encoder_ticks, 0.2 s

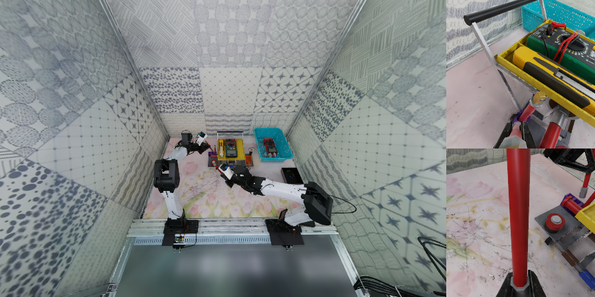R joints 55 85 49 7 1 -6, 259 55 165, 51 70 -50, 83 -55 8, 14. L joints -2 114 85 -13 51 25, 500 161 165, 43 -80 -43, -82 -54 19, 10. Camera -113 57 887, 63 -1 -77, -1 -100 0
2676,3015,2604,2125,2061,1981,14,2028,3341,3012,1898,2630,2335,10

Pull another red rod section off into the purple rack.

2676,3015,2604,2125,2061,1981,0,2028,3346,2997,1918,2627,2333,0
